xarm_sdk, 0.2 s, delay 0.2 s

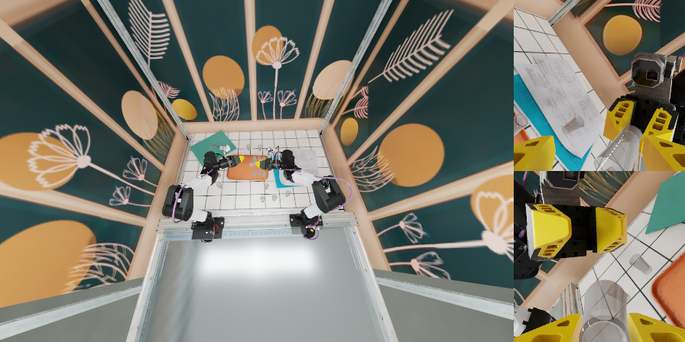R 299 -19 220, 20 97 -10, 67 -21 -71, 24. L 332 80 234, 38 -92 -6, -57 -28 78, 51. Camera -167 -11 946, 49 0 -87, -3 -100 -2
right.set_servo_cartesian([299.2, -19.1, 219.6, -98.0, -43.9, -6.1])
right.set_gripper_position(224)
left.set_servo_cartesian([332.3, 79.9, 234.2, 94.2, -39.0, 19.5])
left.set_gripper_position(464)

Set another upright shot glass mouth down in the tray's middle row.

right.set_servo_cartesian([320.3, -28.4, 205.8, -121.2, -50.4, 17.1])
right.set_gripper_position(99)
left.set_servo_cartesian([387.0, 84.9, 199.4, 115.2, -42.1, 5.3])
left.set_gripper_position(475)
